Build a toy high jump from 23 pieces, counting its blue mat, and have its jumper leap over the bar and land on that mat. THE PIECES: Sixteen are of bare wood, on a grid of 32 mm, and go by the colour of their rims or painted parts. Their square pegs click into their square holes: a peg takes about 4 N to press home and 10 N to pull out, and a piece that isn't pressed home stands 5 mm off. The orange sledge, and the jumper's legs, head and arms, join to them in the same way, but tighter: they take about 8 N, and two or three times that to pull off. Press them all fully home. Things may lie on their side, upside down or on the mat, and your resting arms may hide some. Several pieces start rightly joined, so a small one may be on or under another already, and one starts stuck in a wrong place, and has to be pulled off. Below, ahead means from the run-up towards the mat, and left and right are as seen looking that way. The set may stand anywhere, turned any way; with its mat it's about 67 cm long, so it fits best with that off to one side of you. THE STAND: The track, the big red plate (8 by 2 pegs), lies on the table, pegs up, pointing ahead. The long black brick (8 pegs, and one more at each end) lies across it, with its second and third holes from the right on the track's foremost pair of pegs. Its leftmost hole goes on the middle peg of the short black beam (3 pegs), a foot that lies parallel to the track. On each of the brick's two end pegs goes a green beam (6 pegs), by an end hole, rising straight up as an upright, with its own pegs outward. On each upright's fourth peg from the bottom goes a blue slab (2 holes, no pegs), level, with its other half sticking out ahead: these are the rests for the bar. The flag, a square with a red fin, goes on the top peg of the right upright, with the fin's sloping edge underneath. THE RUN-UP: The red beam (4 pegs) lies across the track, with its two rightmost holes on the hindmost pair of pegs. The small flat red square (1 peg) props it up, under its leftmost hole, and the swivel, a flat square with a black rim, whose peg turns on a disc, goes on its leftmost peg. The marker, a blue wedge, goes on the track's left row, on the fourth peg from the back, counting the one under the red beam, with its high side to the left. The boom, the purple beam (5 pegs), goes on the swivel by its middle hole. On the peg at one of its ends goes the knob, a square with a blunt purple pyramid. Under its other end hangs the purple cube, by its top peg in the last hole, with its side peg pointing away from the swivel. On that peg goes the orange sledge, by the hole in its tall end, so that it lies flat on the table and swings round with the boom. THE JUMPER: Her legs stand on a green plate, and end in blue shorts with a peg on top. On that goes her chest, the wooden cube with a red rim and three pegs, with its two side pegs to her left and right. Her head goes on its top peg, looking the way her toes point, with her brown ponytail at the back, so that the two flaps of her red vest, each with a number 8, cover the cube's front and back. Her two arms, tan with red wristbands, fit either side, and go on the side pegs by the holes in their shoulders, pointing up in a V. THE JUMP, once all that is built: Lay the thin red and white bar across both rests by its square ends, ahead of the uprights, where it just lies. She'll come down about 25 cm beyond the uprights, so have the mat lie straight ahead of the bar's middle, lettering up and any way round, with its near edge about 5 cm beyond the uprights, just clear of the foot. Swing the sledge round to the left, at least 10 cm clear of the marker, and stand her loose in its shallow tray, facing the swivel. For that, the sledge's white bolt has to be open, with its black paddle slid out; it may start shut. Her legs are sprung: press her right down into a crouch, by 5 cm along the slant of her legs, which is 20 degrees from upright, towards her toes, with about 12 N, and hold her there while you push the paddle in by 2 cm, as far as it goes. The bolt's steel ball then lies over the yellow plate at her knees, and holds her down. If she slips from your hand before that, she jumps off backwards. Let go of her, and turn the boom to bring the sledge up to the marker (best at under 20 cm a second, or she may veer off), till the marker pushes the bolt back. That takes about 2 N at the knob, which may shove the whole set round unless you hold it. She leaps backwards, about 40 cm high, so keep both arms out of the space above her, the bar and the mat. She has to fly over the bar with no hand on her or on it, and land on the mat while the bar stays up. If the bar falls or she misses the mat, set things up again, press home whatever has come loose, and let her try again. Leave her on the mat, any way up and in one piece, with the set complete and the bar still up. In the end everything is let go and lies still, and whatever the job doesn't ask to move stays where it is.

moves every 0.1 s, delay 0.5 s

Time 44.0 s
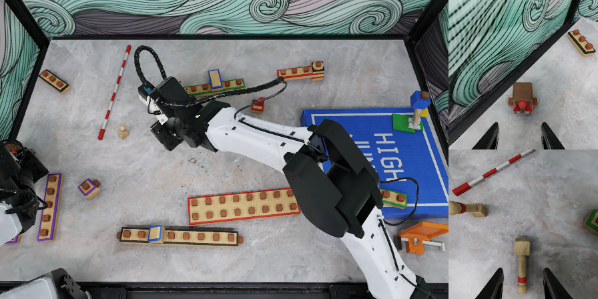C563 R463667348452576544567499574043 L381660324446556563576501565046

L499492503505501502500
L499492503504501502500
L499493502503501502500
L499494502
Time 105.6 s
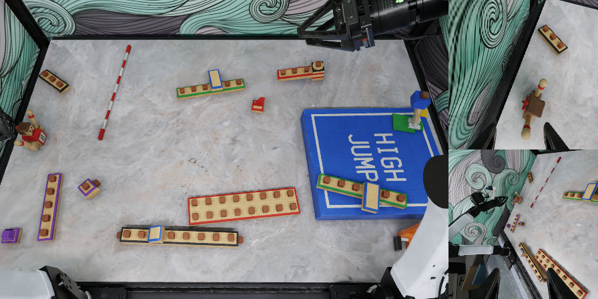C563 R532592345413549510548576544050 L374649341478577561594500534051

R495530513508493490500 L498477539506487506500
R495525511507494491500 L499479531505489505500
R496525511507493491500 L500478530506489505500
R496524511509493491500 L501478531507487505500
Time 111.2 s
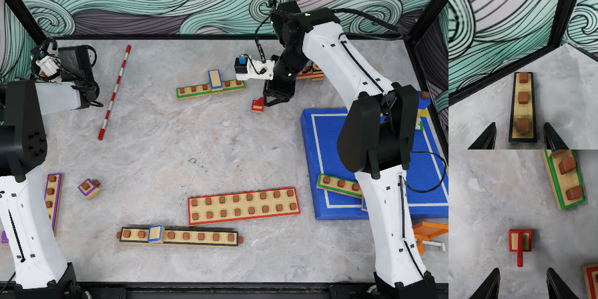C563 R528666371474596507516498599051 L384672387430551550558501581051

hold
hold
hold
R499505500 L497503504
R497511499500500500500 L492506507501501501500
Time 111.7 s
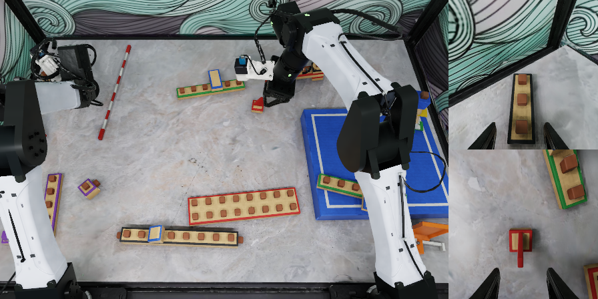C563 R528667371474596506516498599051 L384672388430551550558500581051

R495517500 L488509510
R494516503 L485509509
R492511506 L486505508
R492511505 L488501508
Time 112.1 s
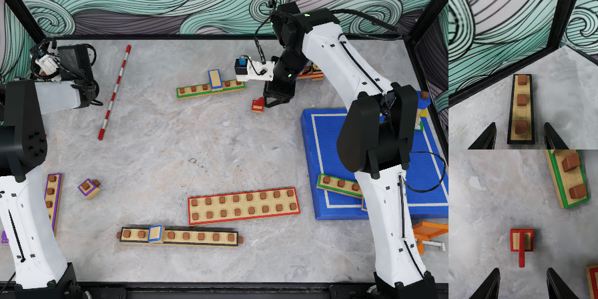C563 R528667370474596506516499599051 L384672388430551550558500581051

R492511504 L491499508
R492511502 L492500508
R492510502 L492501507
R492510502 L491502506
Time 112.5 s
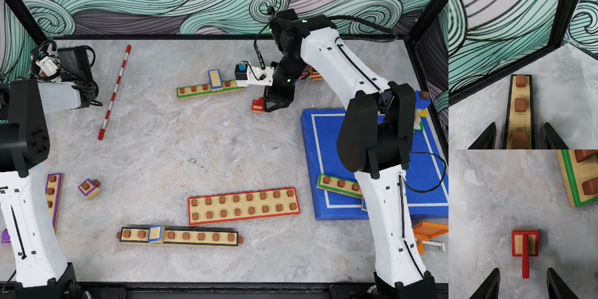C563 R529671370475597504516500599051 L382675390430551550558500581051

R492510503 L491502506
R493509502 L492501505
R494506502 L494499504
R495503501 L496499502
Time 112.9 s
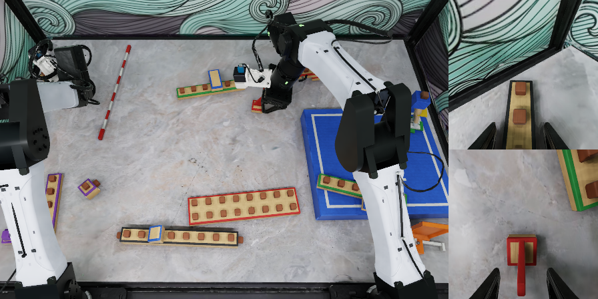C563 R528674370474597505516500599051 L379676392430551550558500581051

R495502501 L497499502
R495502501 L497499501
R495501501 L497499501
R496501500 L497499501
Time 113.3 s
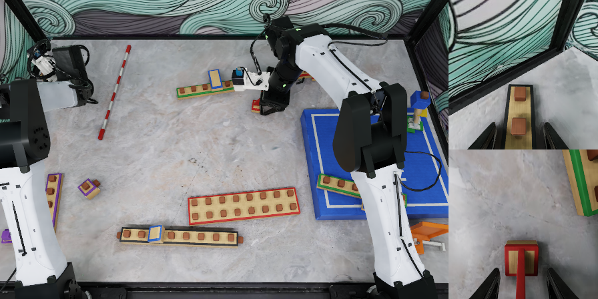C563 R527677371474597504515499599051 L378677393430551551558499581051

R497501500 L498499501
hold
R500498502
R501498501
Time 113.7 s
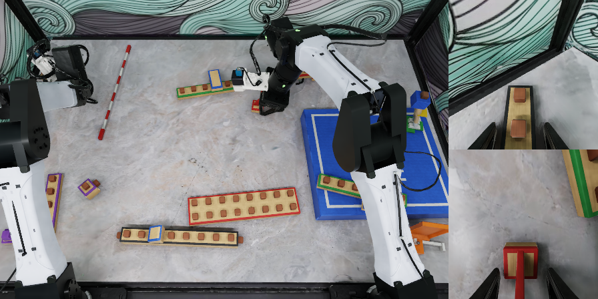C563 R527677371474596505515499599051 L377677393430550551559499581051

R501498501
hold
hold
hold
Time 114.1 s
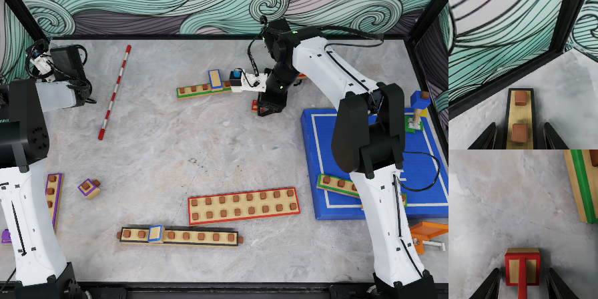C563 R525678371474596505516499599051 L377677394430550551559500581051

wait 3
R500499501501500500467 L500500500499500499466
R500499501501500500467 L500500500499500499466
R500499501501500500481 L500500500499500499482
R500499500500500500488 L500502498499500499488
R501499499500500500488 L500502498499500499487
R501499499500500500488 L500501499500500500487
hold
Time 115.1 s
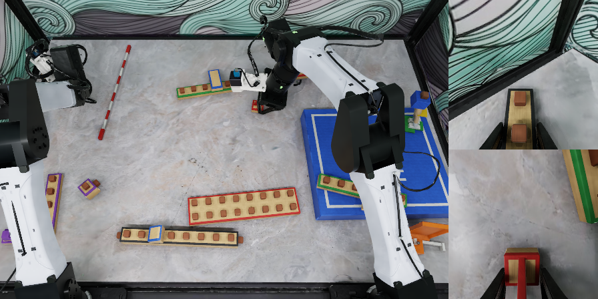C563 R525678371474596505516499599034 L377677394430550552559500581033

hold
hold
hold
R501495499 L500497499
